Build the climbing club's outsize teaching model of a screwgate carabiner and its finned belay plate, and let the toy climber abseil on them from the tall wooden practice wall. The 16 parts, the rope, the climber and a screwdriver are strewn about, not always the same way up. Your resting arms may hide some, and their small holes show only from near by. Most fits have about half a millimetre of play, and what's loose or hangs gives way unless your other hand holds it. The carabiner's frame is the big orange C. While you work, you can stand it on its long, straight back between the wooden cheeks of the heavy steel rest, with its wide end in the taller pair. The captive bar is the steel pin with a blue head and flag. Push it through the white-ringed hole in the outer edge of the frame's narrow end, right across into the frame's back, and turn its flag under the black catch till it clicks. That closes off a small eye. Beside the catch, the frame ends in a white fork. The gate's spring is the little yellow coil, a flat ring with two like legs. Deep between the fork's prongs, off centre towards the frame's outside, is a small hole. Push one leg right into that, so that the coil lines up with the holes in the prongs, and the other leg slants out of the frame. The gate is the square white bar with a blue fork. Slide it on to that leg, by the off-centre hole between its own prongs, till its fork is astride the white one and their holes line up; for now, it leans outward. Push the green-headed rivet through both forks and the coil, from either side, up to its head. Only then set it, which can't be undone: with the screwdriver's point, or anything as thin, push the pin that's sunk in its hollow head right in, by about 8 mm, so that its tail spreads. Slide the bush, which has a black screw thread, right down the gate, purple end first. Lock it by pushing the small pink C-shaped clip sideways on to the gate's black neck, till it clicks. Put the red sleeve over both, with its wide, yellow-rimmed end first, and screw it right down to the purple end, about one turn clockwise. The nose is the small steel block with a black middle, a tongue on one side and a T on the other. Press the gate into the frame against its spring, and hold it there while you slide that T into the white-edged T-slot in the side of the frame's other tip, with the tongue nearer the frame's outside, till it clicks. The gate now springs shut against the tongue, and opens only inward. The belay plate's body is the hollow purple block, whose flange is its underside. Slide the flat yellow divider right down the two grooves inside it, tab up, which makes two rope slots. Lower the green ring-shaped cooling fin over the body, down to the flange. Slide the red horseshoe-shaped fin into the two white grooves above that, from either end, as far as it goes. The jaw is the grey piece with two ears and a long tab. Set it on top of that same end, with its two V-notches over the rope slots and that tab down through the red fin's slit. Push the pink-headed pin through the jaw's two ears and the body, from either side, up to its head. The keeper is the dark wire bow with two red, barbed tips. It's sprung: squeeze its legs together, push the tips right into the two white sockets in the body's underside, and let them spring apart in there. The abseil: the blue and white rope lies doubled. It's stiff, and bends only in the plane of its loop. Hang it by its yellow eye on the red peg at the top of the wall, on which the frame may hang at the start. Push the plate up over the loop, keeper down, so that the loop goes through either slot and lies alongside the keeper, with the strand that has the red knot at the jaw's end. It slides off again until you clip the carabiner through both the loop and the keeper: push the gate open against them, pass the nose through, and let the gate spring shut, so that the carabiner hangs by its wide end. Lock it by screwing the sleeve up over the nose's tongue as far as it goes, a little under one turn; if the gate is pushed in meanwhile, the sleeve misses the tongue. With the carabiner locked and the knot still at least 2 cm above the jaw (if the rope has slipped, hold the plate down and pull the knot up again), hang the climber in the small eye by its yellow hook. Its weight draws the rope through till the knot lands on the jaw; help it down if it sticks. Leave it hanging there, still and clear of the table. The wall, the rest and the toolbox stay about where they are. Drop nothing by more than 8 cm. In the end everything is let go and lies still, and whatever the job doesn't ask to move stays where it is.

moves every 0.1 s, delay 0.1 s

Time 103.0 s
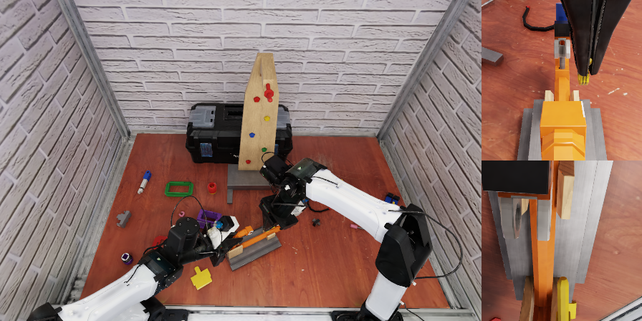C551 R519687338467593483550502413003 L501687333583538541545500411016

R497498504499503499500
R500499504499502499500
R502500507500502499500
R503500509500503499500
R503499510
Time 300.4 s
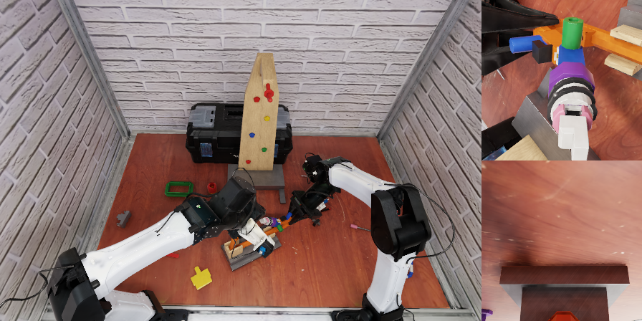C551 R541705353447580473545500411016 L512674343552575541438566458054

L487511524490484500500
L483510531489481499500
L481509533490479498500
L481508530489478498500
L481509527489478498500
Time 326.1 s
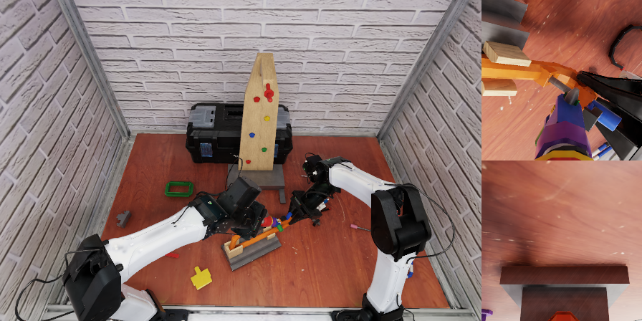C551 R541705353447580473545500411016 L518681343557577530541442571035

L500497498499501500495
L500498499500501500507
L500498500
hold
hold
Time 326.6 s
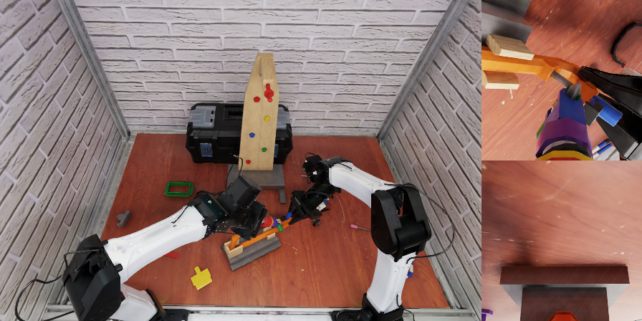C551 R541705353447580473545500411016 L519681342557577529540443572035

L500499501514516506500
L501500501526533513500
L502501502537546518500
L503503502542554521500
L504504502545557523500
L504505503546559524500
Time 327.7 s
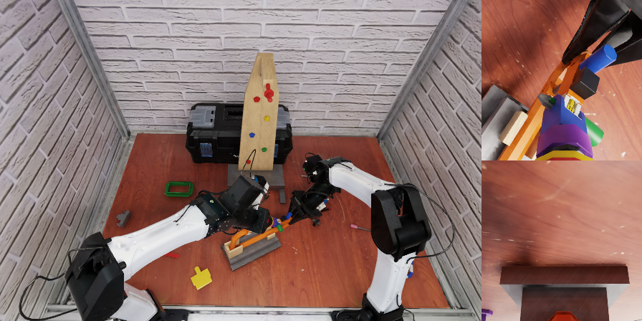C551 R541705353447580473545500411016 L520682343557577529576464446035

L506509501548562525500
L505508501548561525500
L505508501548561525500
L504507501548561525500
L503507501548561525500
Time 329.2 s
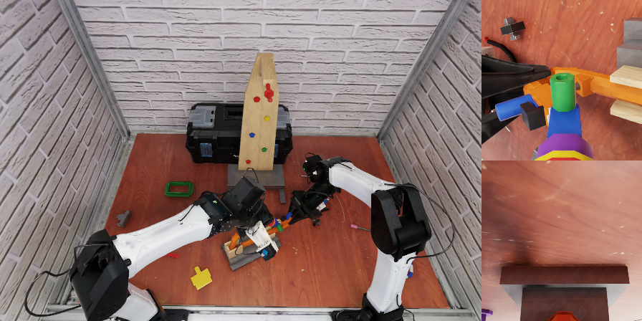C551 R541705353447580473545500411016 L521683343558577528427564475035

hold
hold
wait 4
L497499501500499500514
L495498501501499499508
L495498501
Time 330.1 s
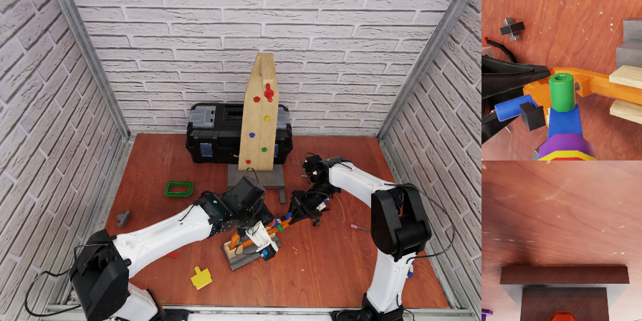C551 R541705353447580473545500411016 L521683343558577528427564475043

L495498500489484493500
L495498500477469487500
L495498500467457482500
L496498499462450479500
L496498499460447478500
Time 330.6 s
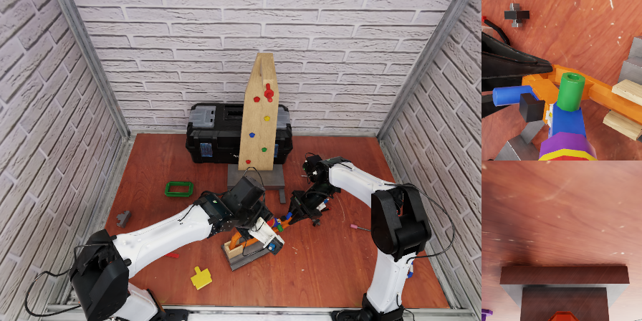C551 R541705353447580473545500411016 L521683343558577528444562446044

L496498499458446477500
L496498499470460483495
L496498499481474489495
L496498499490486494494
L496498499495493496494
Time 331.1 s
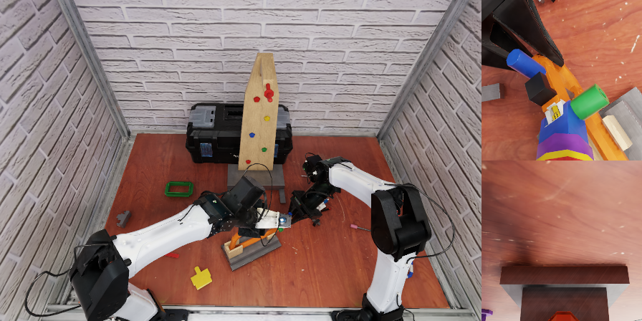C551 R541705353447580473545500411016 L521683343557577528491541409039

L496498499498496498494
L496498499499497498494
L496499499500498499495
L497499499500499499495
L498500500501500500507
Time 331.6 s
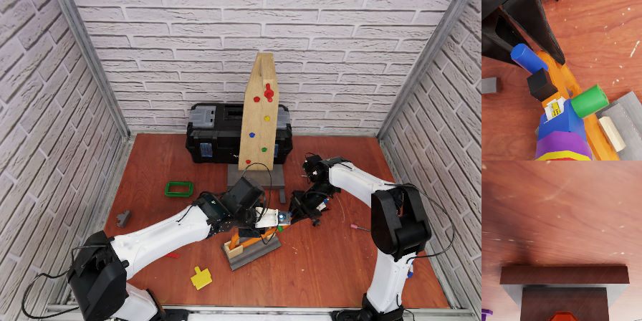C551 R541705353447580473545500411016 L520683342558576529497538407036

hold
hold
hold
L500500500513516507500
L501502501526532514500
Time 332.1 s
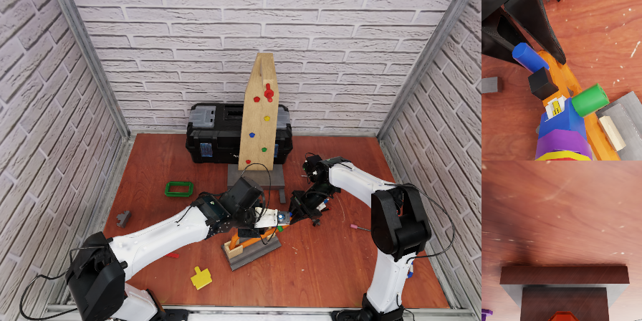C551 R541705353447580473545500411016 L520683342558576529496539408036

L501503501536546519500
L502504502542553522500
L503505502545557524500
L504505503546558525500
L504504503534543518500
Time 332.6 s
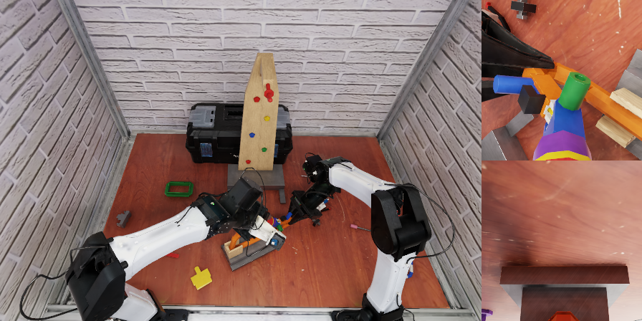C551 R541705353447580473545500411016 L520683342558576529445563446036

L505505504522527512500
L505506504512515507500
L506507505507508504500
L500500500500500500500
L500500500500500500500
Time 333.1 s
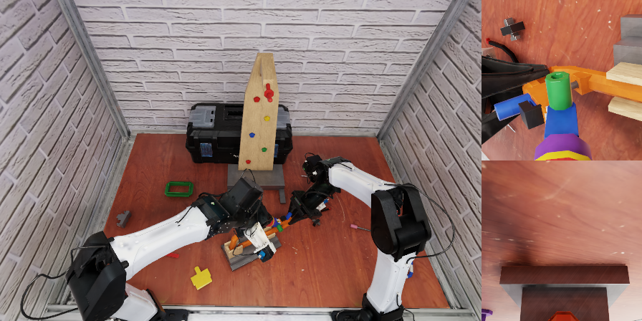C551 R541705353447580473545500411016 L520683342558576529427565479036

hold
hold
hold
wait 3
L500500500500500500514
L500500500500500500507
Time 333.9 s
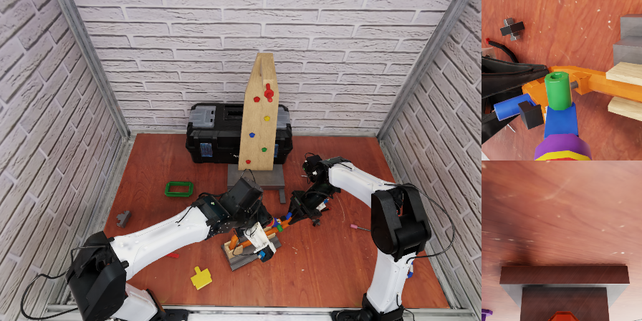C551 R541705353447580473545500411016 L520683342558576529427565479038

hold
hold
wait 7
L498498500
L496496499500500501500
L497496499486483495500
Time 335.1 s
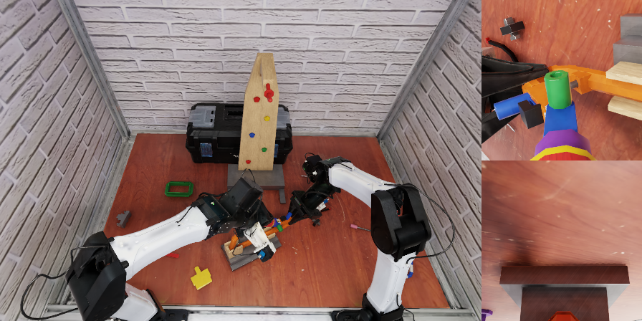C551 R541705353447580473545500411016 L520683343558576529427565479043

L497497499473466488500
L498498500462452482500
L499497501457445478500
L500496501454441477500
L500498499452439476500
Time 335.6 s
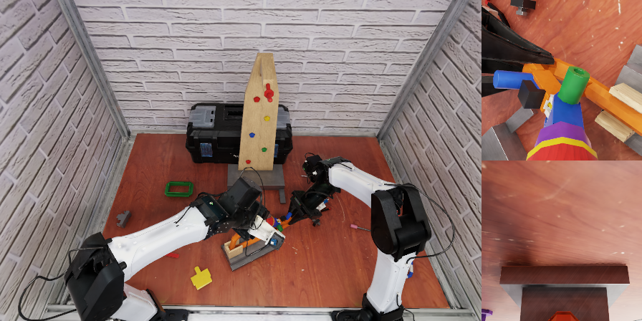C551 R541705353447580473545500411016 L519683343558576530457559432043

L500499499451439476500
L500498499451438475500
L501497500451438475500
L501497500451438475500
L501497500451438475500
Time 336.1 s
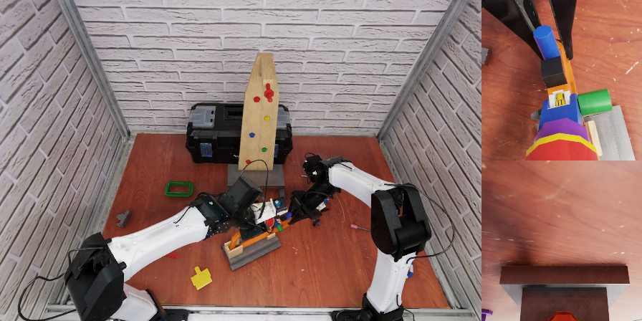C551 R541705353447580473545500411016 L519683342557577529533511406043

L501497500451438475500
L502496501465455481495
L502496501478472488495
L502496501489486494492
L502496501494493497492
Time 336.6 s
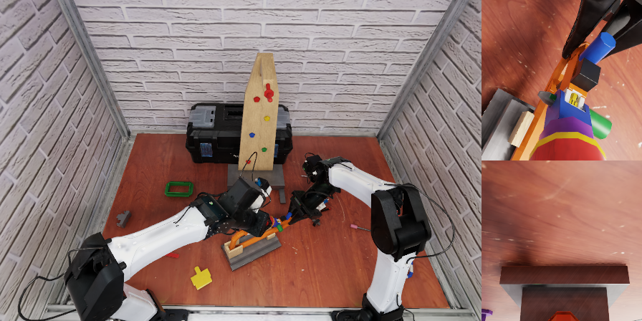C551 R541705353447580473545500411016 L519683342557577529576465445038

L502496501497496498492
L502496501499498499492
L502496501500499500495
L502497501501500500495
L502498501501501500506
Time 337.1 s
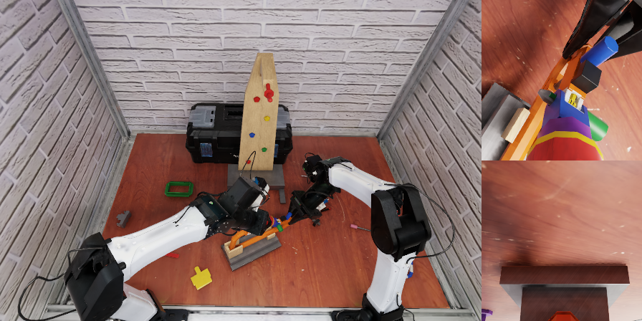C551 R541705353447580473545500411016 L519683342557577529578461451035

L501498502
L501498502
L502498501
L502498501
L502498501
L501498502
L501498502
L501498501
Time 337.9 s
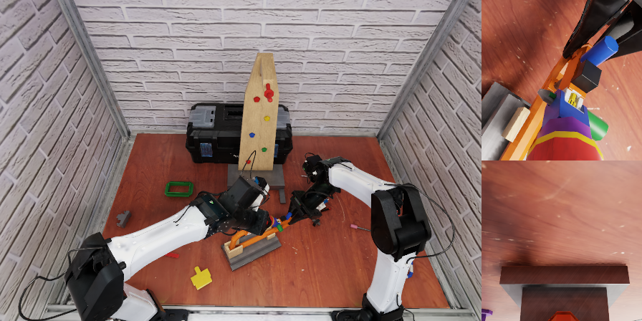C551 R541705353447580473545500411016 L519682342557577528578461450035

L502498501
L502499501
L501499501
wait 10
L501499501514517506500
L502500501527534513500
L503502501538548519500
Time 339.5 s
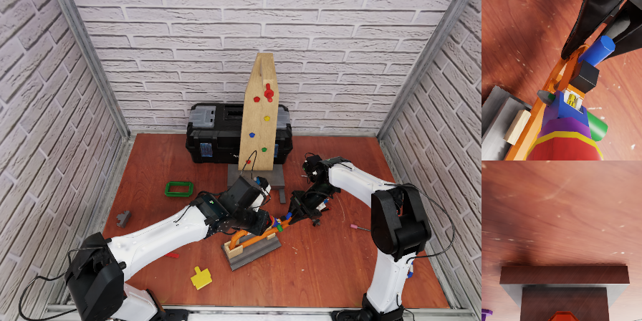C551 R541705353447580473545500411016 L519682342557577529575466443035

L503503502543555522500
L504504502547560524500
L505505503548562524500
L500500500500500500500
L500500500500500500500
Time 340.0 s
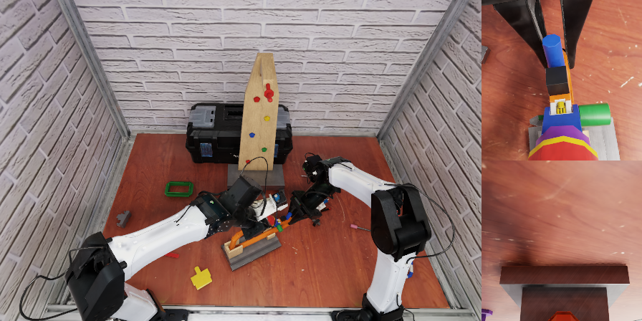C551 R541705353447580473545500411016 L520682343559576529531512406036

L499501499495494498500
L499502499
L499502499
L499502499499500501514
L499502499499500501507
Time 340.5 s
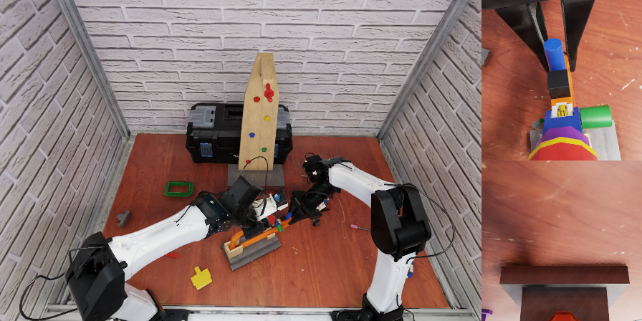C551 R541705353447580473545500411016 L521681343559575529534510406037

L498503498
L497505496498500502500
L496506496498500503500
L496506496498500503500
L496506496498500503500
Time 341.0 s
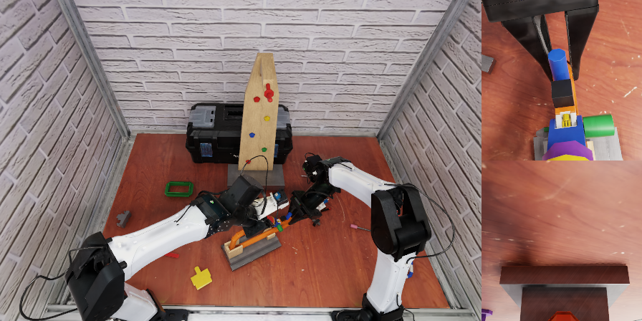C551 R541705353447580473545500411016 L521680344560574530534511407043

L496505497498500502500
L497504498
L498503499
L499502498
L500502499
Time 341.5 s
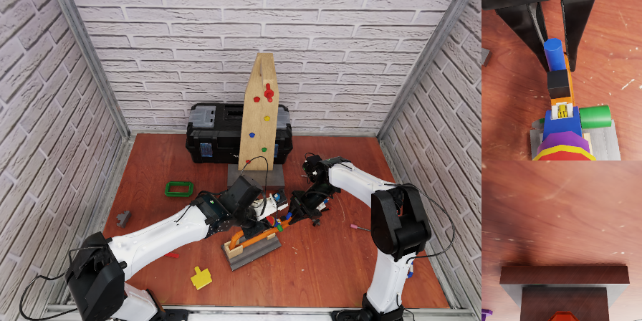C551 R541705353447580473545500411016 L521681343559575529534510406043

hold
L488487494
L476472488
L478467490496495500495
L486466495493489499495
L500477502489483500492
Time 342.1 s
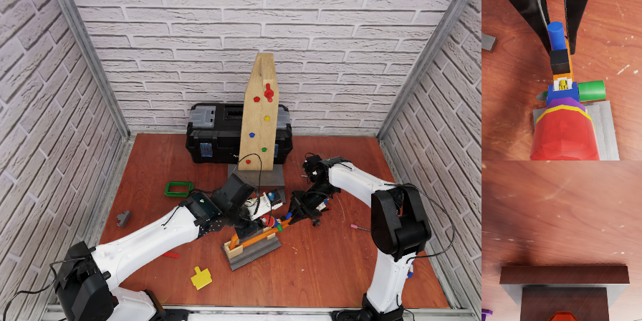C551 R541705353447580473545500411016 L516675341558576530536509407040

L504492506485478502492
L507500508483475504492
L508501509483474504492
L507498509484472503492
L506496509485471503492
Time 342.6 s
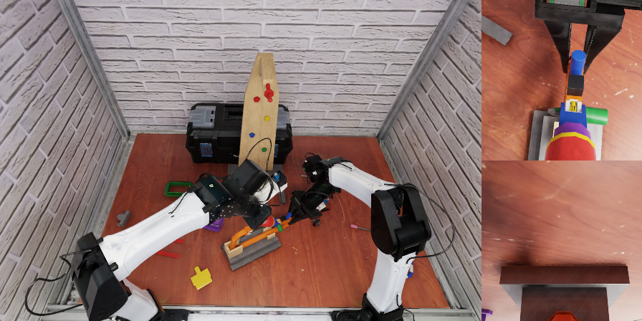C551 R541705353447580473545500411016 L519668344550581532556497417026

L506498508485470503492
L505501507485470503492
L503505506485470503492
L502508504485470503493
L502510503485471503494
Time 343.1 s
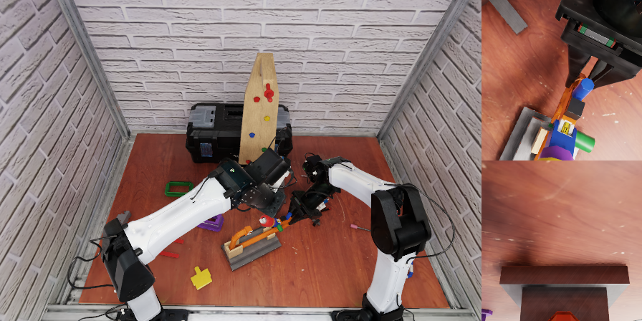C551 R541705353447580473545500411016 L525664348540586532579486440013

L502512502485471503495
L501514501486473503495
L501516500486474503495
L500517498487476503500
L500517498488477503500
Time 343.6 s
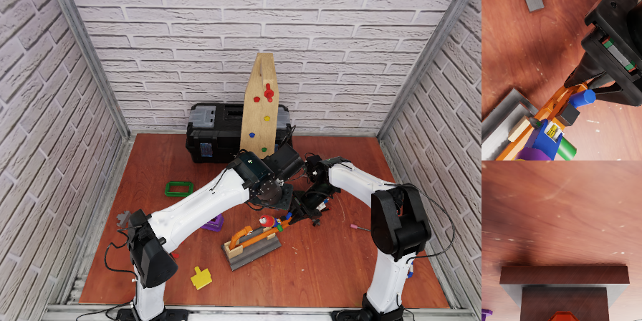C551 R541705353447580473545500411016 L528666349530591528593479469000

L499517498489479503500
L499516498490480503506
L499516498491482503500
L500516498491483503500
L500516497491485503500
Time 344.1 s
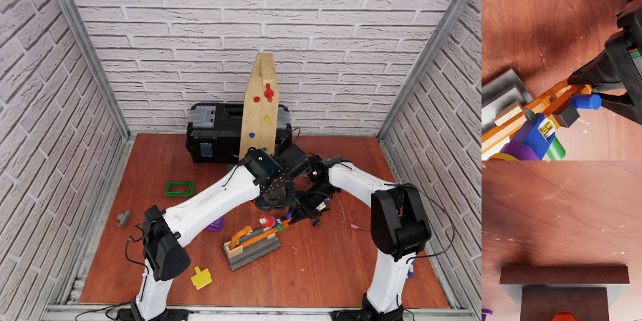C551 R541705353447580473545500411016 L529670350524594524597477493000

L501516497491486503500
L500516495491486503500
L500516495491486503500
L500516495491486503500
L500517495491487503500
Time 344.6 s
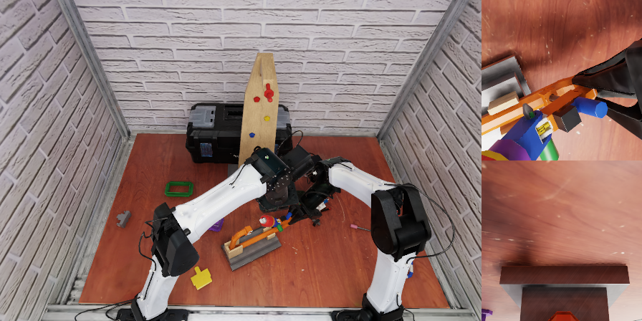C551 R541705353447580473545500411016 L530673350520596520597478510000

L500517495491487503500
L499518495491487504500
L499517495491487504500
L499518495491486504500
L498518494490486504500
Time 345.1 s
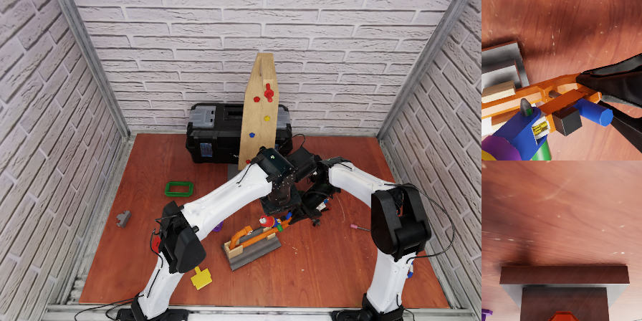C551 R541705353447580473545500411016 L531677349517597515595479525000

L498518494490486504500
L497515495492490504500
L497515495492490504500
L497515495492489504500
L497514496493491504500
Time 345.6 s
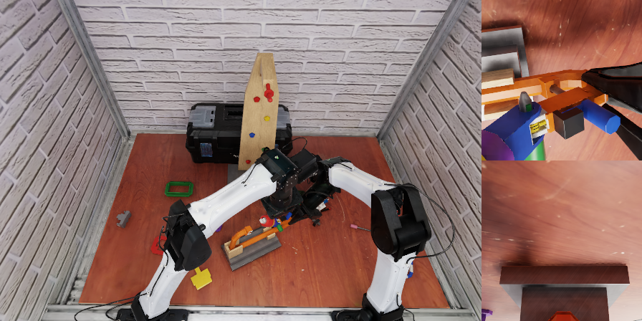C551 R541705353447580473545500411016 L532680348516598510591482537000

L496513496494493504500
L495511496496495504500
L495509497497496504500
L495509497497497504500
L495509498497498504500
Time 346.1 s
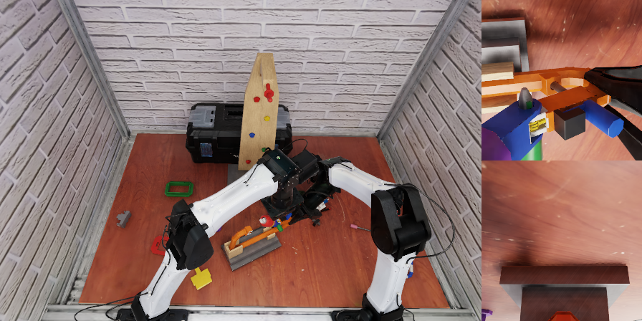C551 R541705353447580473545500411016 L532681348515599508589483542000

L495509498497498504500
L496507498498499503500
L498504499
hold
hold
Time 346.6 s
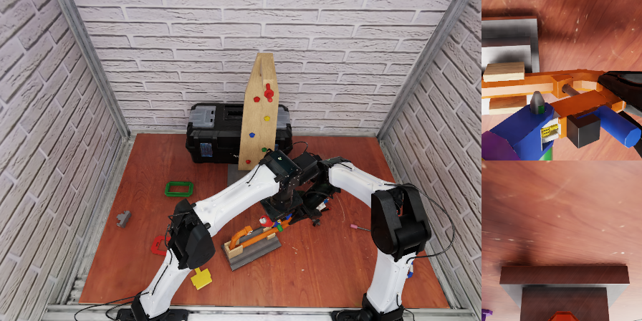C551 R541705353447580473545500411016 L531683347512599506589486544000

L495504499
L491508498
L487509497500499500500
L489498500503499496500
L488489500504499494500
L486491498504500495500
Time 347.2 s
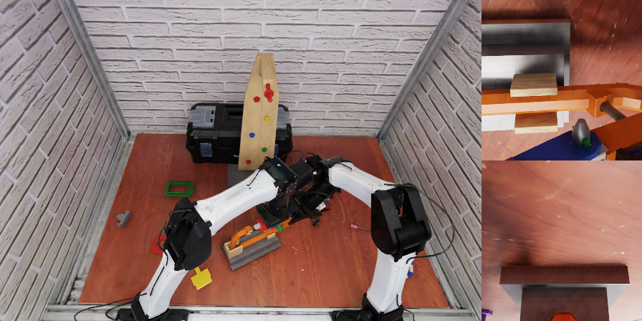C551 R541705353447580473545500411016 L528690345508600503589492545000

L489493498503500497500
L491496498502501498500
L491496498
L489497497
L490496497
